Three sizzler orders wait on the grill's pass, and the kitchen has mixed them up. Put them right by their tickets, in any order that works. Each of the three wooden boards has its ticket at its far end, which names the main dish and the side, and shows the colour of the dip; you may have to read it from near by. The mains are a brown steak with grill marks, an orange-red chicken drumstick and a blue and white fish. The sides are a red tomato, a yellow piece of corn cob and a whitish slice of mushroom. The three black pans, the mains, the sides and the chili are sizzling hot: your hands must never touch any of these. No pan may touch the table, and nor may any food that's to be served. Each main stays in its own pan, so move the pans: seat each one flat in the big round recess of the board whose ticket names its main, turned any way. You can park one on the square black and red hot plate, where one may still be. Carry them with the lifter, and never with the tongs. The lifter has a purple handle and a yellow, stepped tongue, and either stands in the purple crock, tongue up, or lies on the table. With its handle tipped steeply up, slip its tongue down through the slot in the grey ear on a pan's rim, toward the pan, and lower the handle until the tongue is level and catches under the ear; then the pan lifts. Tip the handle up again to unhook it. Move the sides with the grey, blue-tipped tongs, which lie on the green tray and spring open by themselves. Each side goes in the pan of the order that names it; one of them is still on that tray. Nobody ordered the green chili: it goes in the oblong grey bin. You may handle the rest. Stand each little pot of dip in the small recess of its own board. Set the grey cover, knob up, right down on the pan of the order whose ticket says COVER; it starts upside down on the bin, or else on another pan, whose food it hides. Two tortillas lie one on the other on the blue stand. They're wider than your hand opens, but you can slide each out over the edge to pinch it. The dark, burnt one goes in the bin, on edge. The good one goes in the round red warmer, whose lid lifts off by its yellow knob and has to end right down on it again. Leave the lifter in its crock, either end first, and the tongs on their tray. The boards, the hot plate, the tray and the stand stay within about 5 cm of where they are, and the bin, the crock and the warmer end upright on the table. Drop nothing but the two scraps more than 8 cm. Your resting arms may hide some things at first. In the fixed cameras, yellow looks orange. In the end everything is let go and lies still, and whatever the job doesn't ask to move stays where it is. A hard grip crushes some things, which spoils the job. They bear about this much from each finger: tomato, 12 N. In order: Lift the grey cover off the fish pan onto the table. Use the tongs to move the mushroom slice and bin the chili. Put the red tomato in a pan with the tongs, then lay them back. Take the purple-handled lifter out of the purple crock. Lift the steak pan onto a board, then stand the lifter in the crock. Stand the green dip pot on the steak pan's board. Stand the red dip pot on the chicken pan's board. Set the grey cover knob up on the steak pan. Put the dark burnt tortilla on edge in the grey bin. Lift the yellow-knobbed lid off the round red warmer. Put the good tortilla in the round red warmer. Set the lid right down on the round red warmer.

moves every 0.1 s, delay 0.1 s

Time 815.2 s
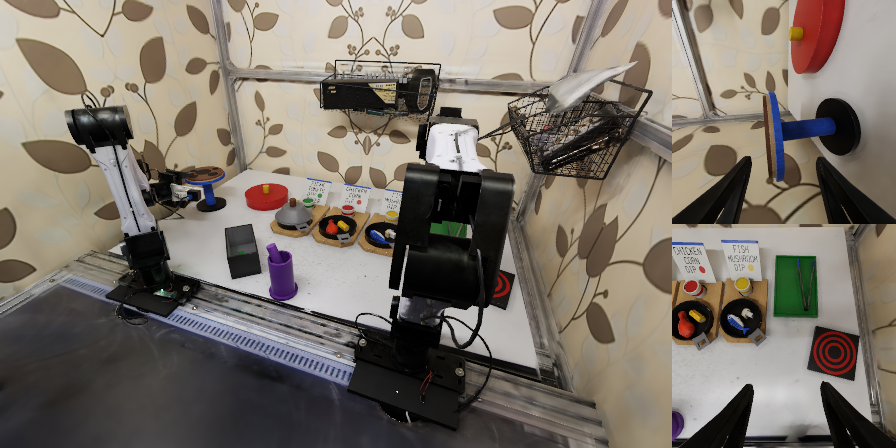C532 R556587404520583553594500465068 L384607488541520589492598481069

L501503527500494500500
L497503522500494500500
L495502512500494500500
L494500507500495500500
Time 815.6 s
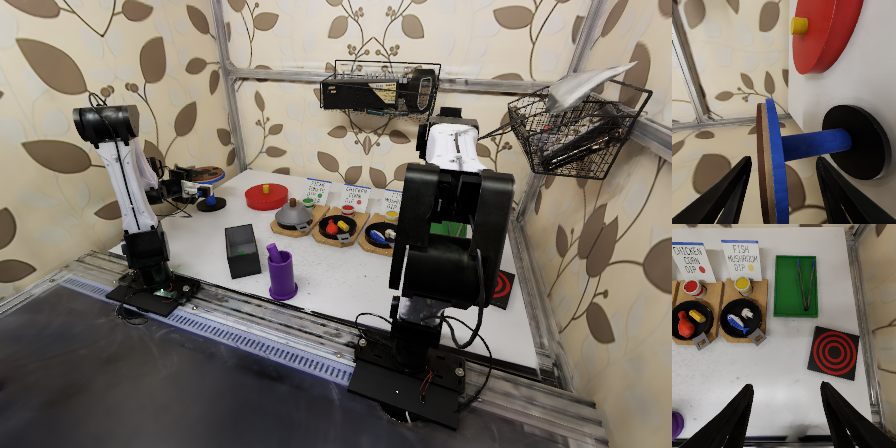C532 R556587404520583553594500465068 L387608496541521589491598481069

L494500503500495500460
L495501502499496499460
L495501502499496499479
L495508499496496498500
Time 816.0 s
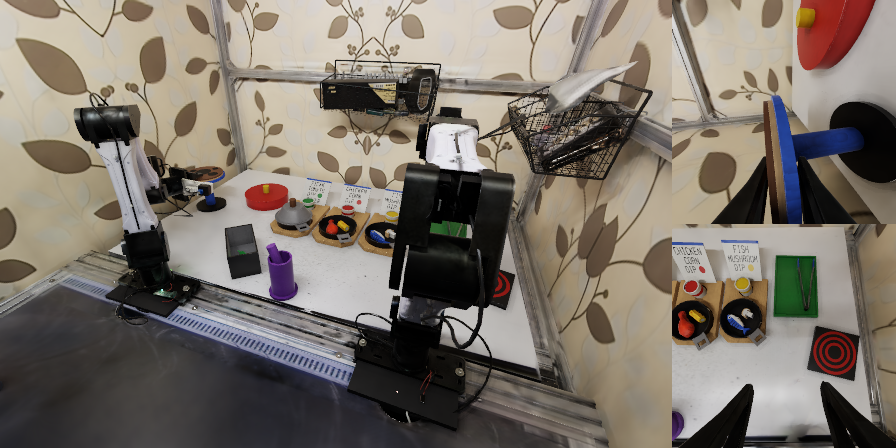C532 R556587404520583553594500465068 L387606497539518590491598484031

L496508499496497499500
L497507499497497499500
L496507498497497499500
L495507497497497499500
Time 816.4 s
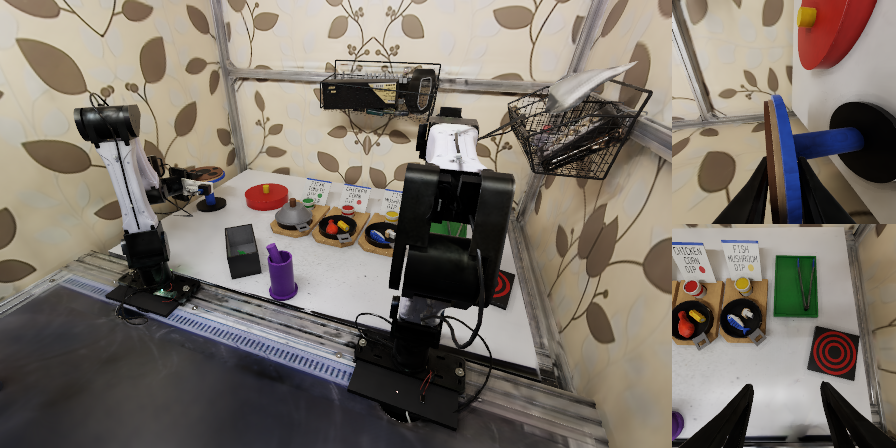C532 R556587404520583553594500465068 L387606497539518590491598484030

L495507493497497499500
L496507490497497499500
L495507486497496499500
L494507483497496499500
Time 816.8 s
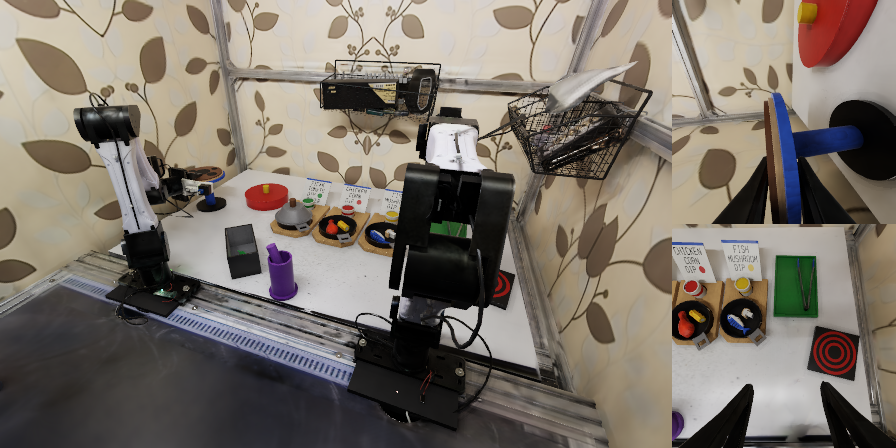C532 R556587404520583553594500465068 L386606497536518591492598484030

L493507480497496499500
L493507480497496499500
L494507479497497499500
L495507479497497499500
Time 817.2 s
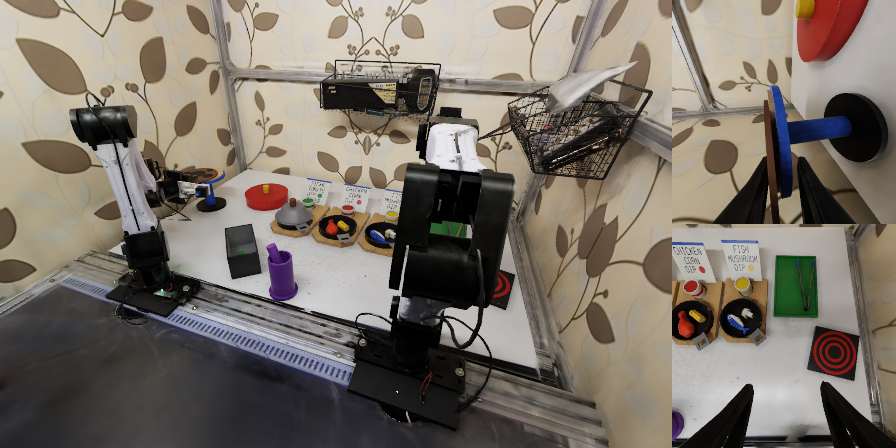C532 R556587404520583553594500465068 L384606492532518593492598483030

L496507482497498498500
L498507484497498498500
L500507489497500499500
L501507492497500499500
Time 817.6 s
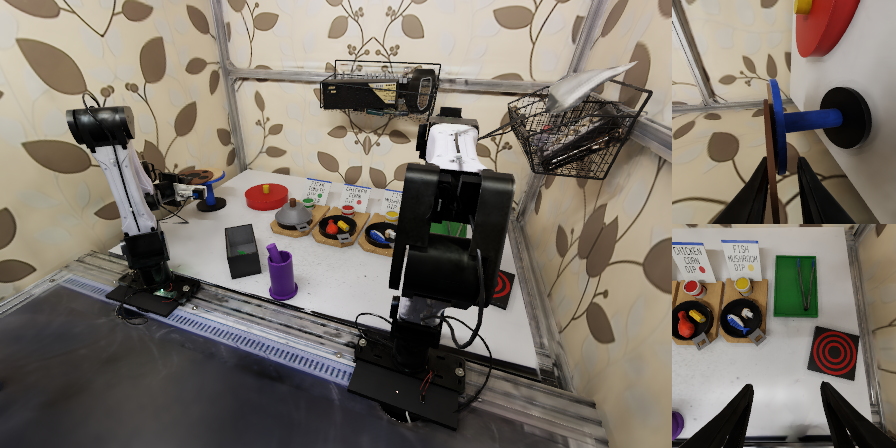C532 R556587404520583553594500465068 L382606488528518594493598483030

L502507494497501499500
L502507494497501499500
L502507494497501499540
L502507494497501499540
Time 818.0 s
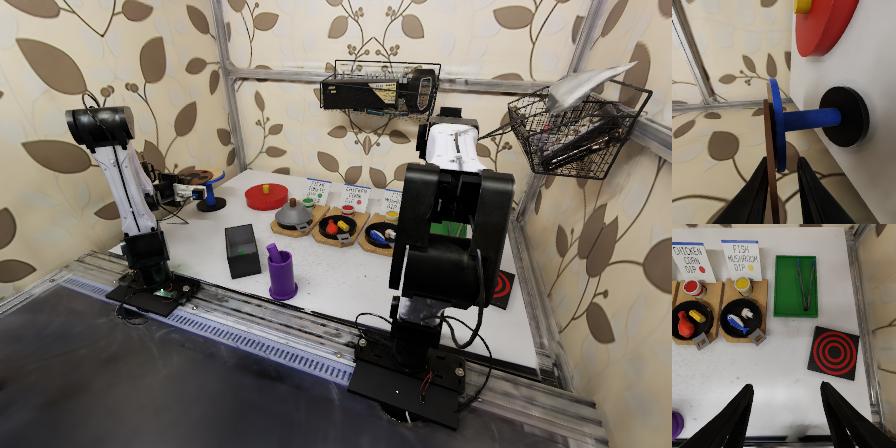C532 R556587404520583553594500465068 L381607487527520594494598481039

L502500497500502500523
L501491502504502502500
L501489503505502502500
L502489503505503502500
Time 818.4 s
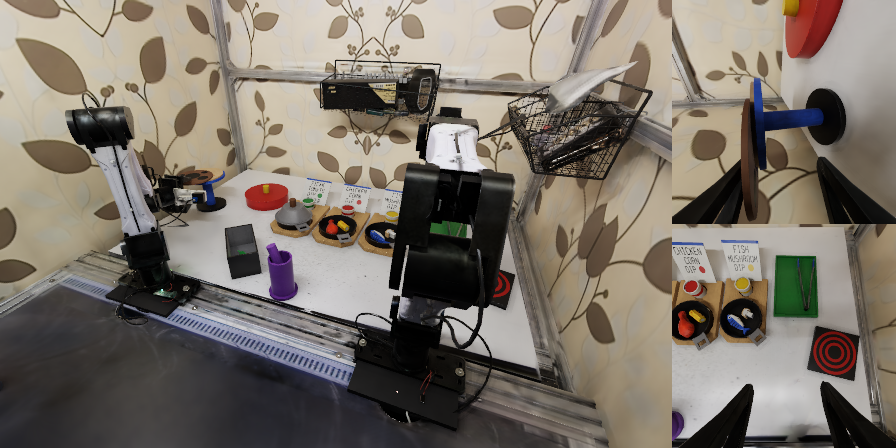C532 R556587404520583553594500465068 L381611485526524593497597476071

L501489503505502502500
L500489502505503502500
L499489501506504501500
L498488499507506500500
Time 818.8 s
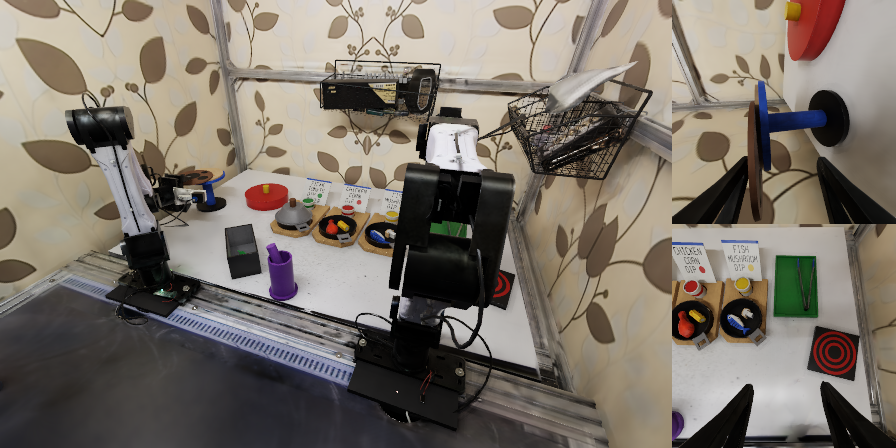C532 R556587404520583553594500465068 L382609485528522593495598478071

L498488497509509498500
L500488498510508497473
L502488500511507495473
L505487502510506495485
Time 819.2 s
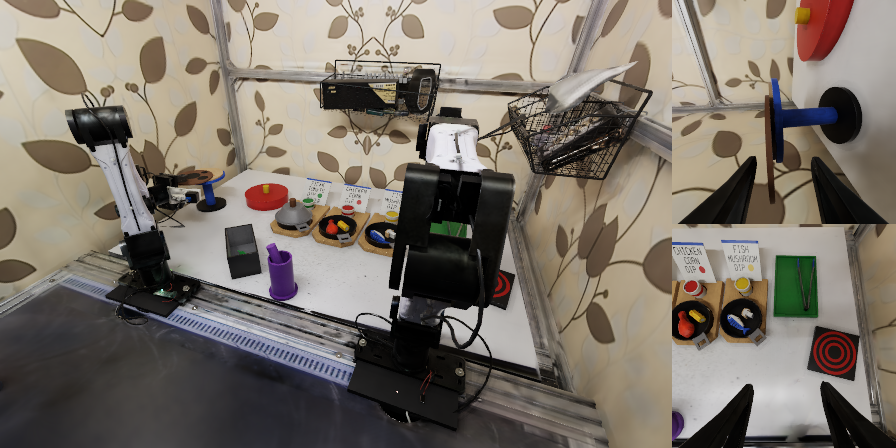C532 R556587404520583553594500465068 L380606485534514593495599487052

L505487502509504496500
L503490501506502497500
L501494501503500497500
L501499501501500497500
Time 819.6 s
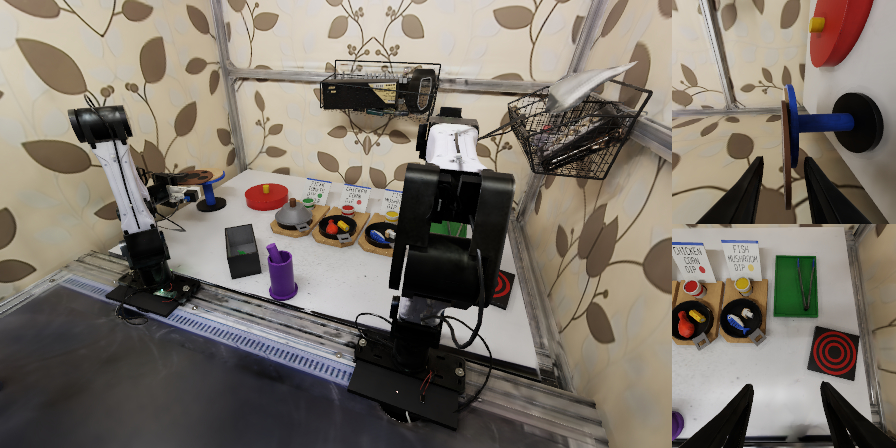C532 R556587404520583553594500465068 L381602485538504592496600497044

L500504501499500497500
L500506501498500497460
L500507501497499496460
L500505501498499497478
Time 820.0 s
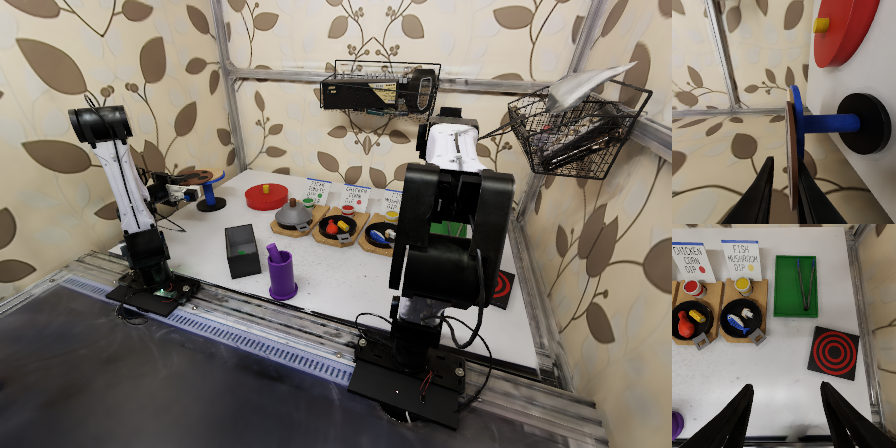C532 R556587404520583553594500465068 L381601485538502592497600499014

L500503501
L499502501
hold
hold
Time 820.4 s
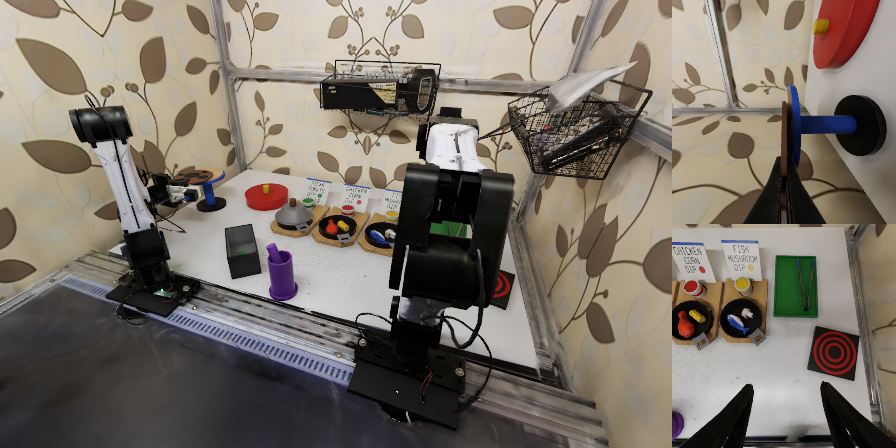C532 R556587404520583553594500465068 L381602485538503592499600497004

hold
hold
hold
hold
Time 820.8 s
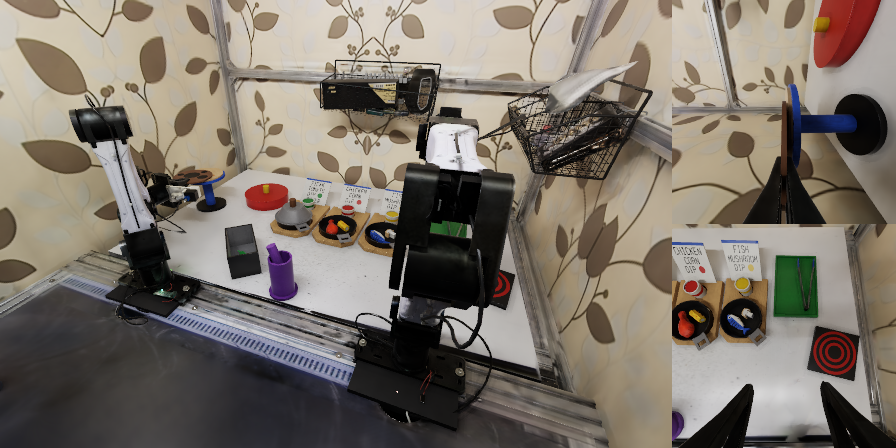C532 R556587404520583553594500465068 L381602485538503593499600497004

hold
L501491499502500502497
L501482498505500504497
L501474498506500504497
L502471498506500504497
L502475496500499500497
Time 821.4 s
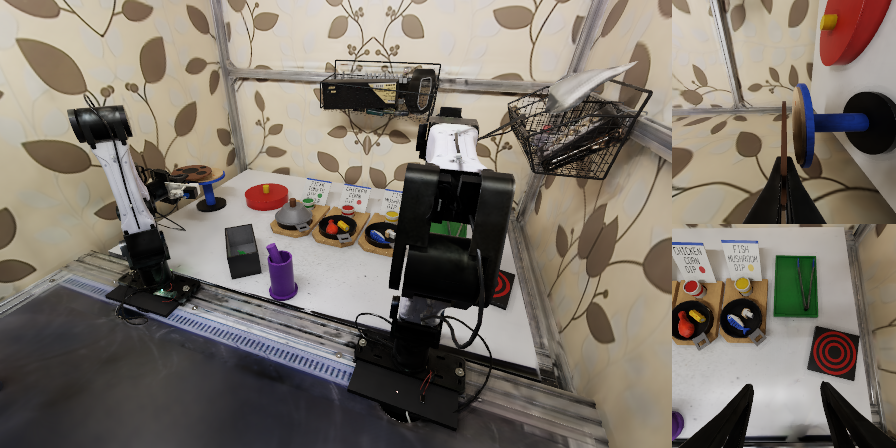C532 R556587404520583553594500465068 L381597485537499593496600502004

L503479496494498496497
L510476487486491488497
L516475479479485480497
L520476470472479473497
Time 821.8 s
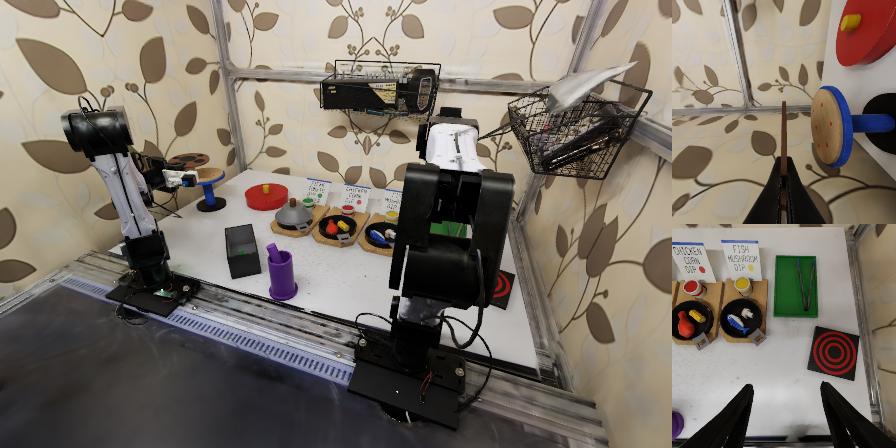C532 R556587404520583553594500465068 L384584482534498594497600503004

L517488466465474468497
L513500466457471463497
L512497462455468462497
L512497457452465463497
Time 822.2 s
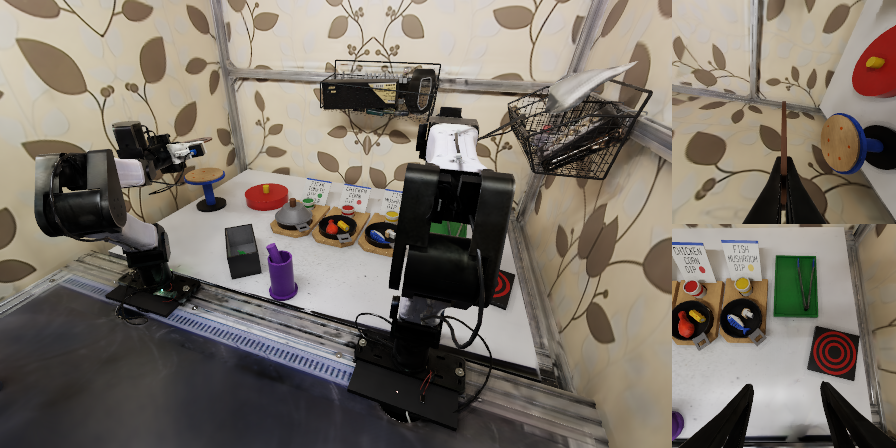C532 R556587404520583553594500465068 L394569474522507597521597489004

L510500453450462465497
L505502450452460469497
L497510450453458473497
L492520449456457477497
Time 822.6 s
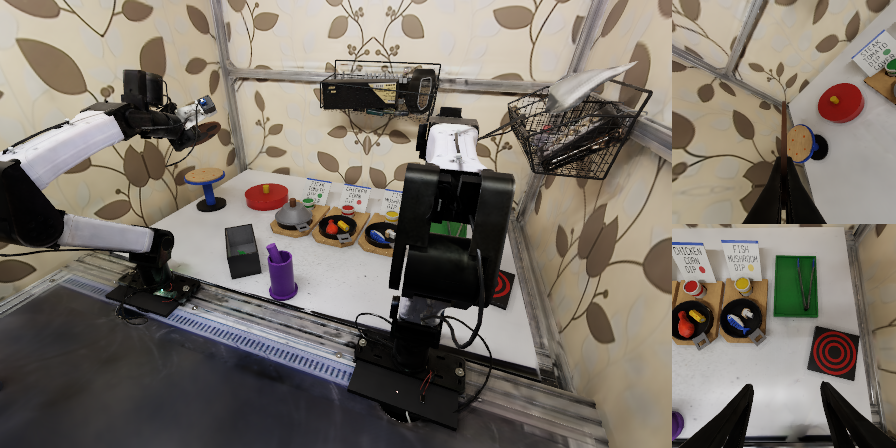C532 R556587404520583553594500465068 L408557464512539591557573461004

L492518447461457479497
L494521445465459479497
L497523444468460478497
L500530445469461478497
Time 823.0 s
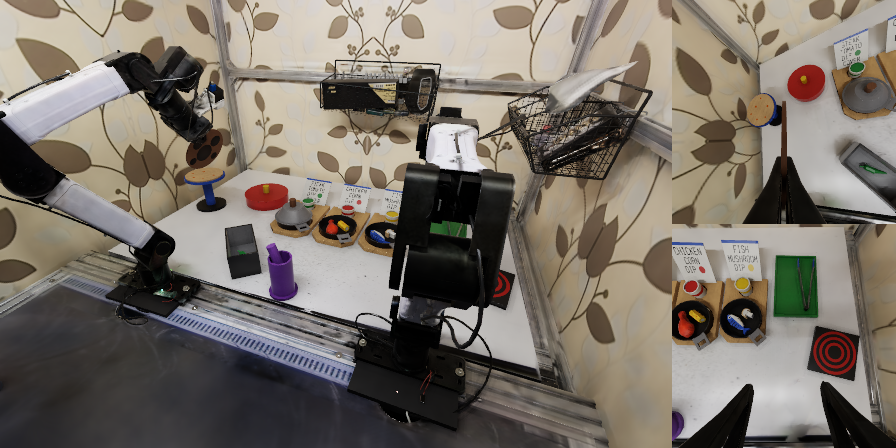C532 R556587404520583553594500465068 L414561452499572569583539460004

L504530446470462477497
L510530447470464476497
L514529448470466475497
L517526447471468473497
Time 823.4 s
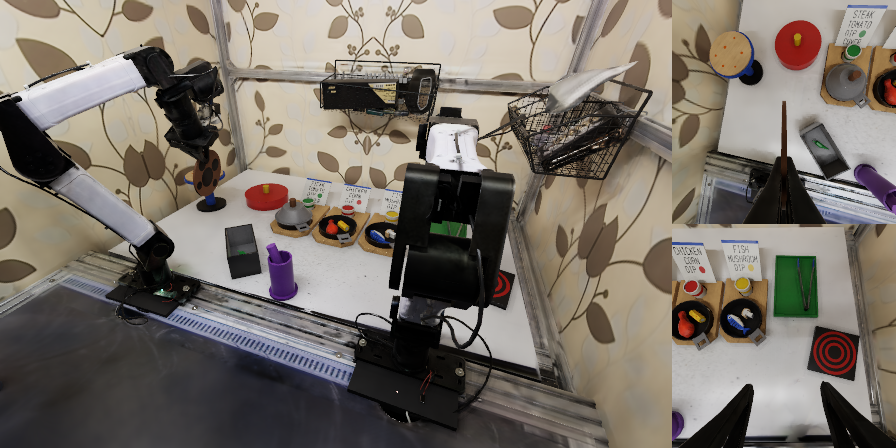C532 R556587404520583553594500465068 L419571439498589545598510483004

L518526446471469471497
L519527449472472473497
L520525454473474475497
L518526468480481481497
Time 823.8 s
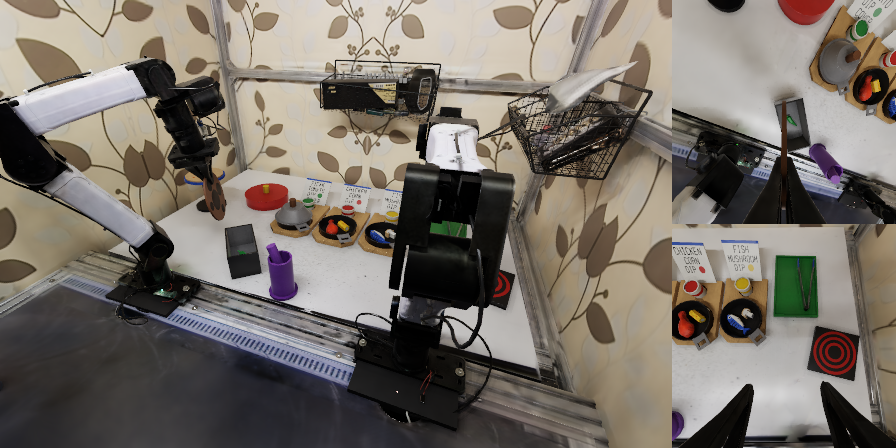C532 R556587404520583553594500465068 L425580426513597521598483514004

L514527479486488487497
L509523488491494493497
L507517494494497497497
L504509496497499499497
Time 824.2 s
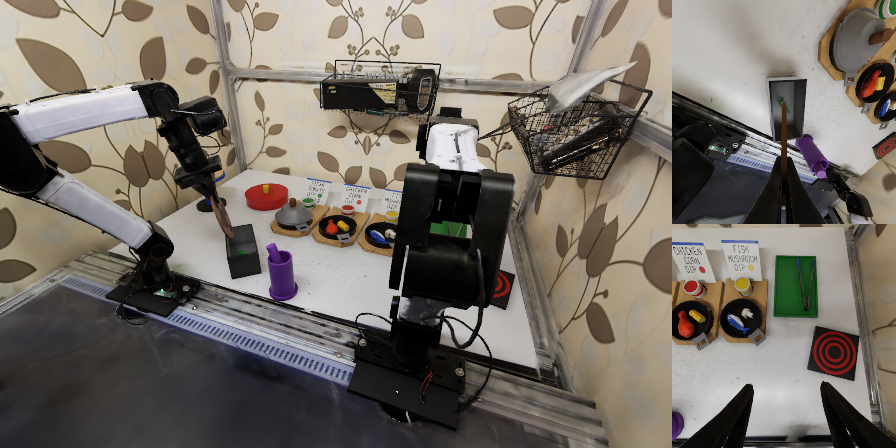C532 R556587404520583553594500465068 L428589420522597510592476530004

L501504496
L499501495
L497501495
L496501495
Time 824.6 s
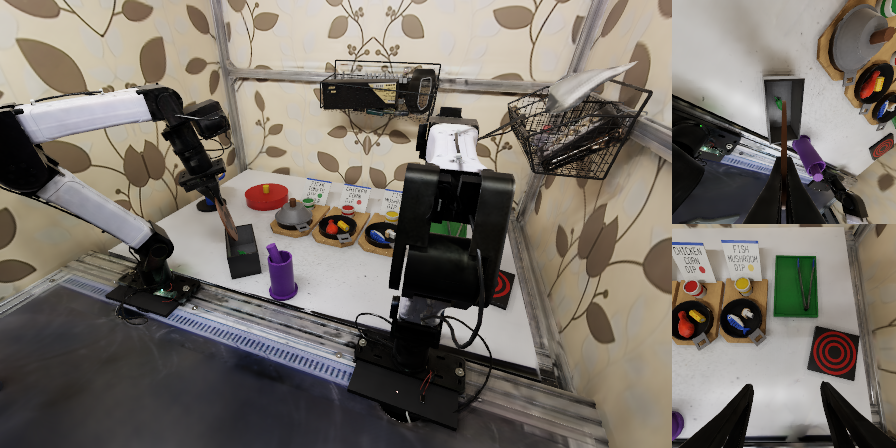C532 R556587404520583553594500465068 L430591420523597509592475531004

L495501495
L495501495
L496501495
L496500496
L497500497
L498500498
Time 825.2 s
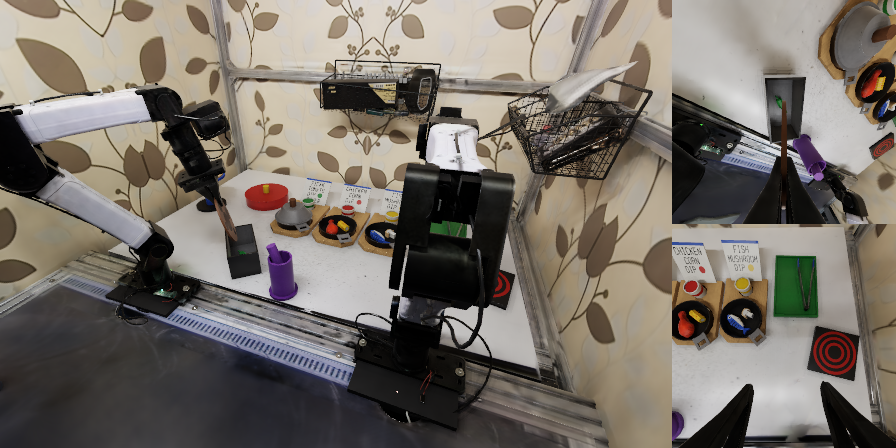C532 R556587404520583553594500465068 L430591420523597509592475531004

hold
hold
hold
hold
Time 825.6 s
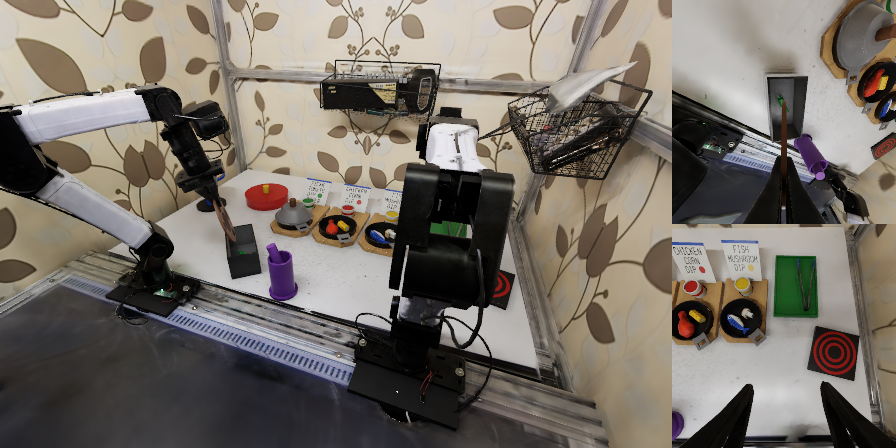C532 R556587404520583553594500465068 L429591419523597508592476531004

L499501500501500498497
L498502500502500497497
L497510501502500497497
L499516503502500497497
L502523505
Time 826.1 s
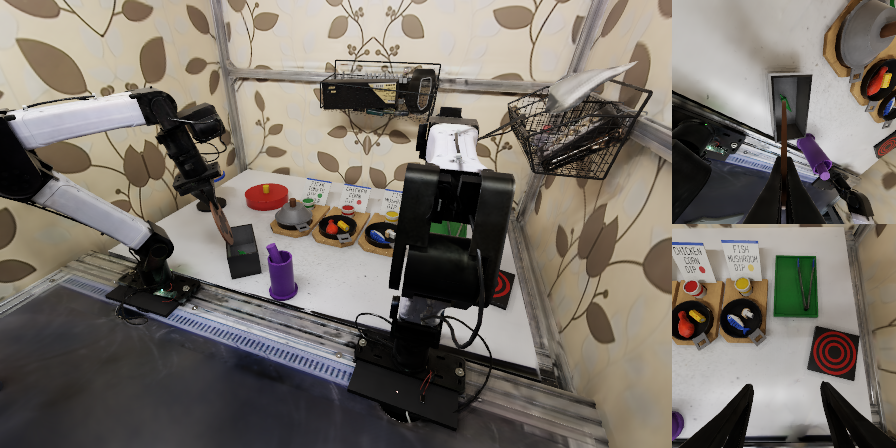C532 R556587404520583553594500465068 L427593418523597508592476530004

L505525506502499498497
L507524507503499497497
L508523508503499497497
L507520508502499498497
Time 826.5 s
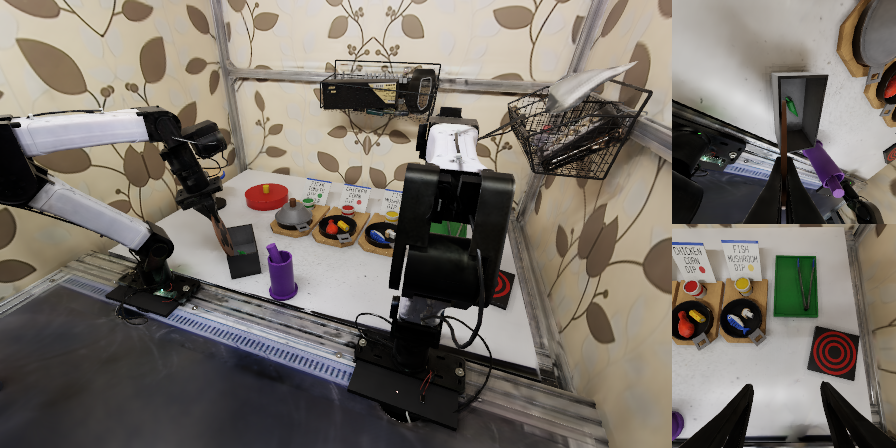C532 R556587404520583553594500465068 L427602418523597508592476530004

L506519506
L504516504500499500497
L503513503499500500497
L502508502
